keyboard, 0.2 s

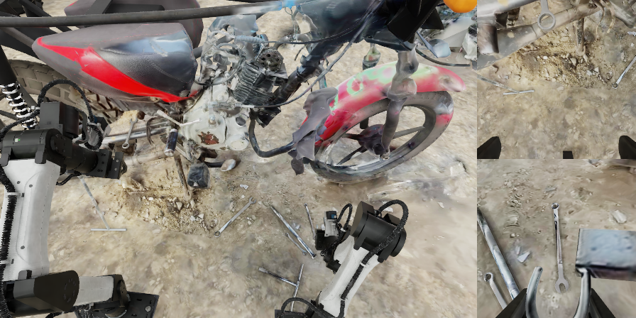R 359 925 419, 1 64 77, 100 -2 0, 43. L -342 540 420, 5 87 50, 100 0 -9, 94. Camera 1040, 2 76 65, 100 -3 0

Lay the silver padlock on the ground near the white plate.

R> d19 f11 w3 i1 e1 x43
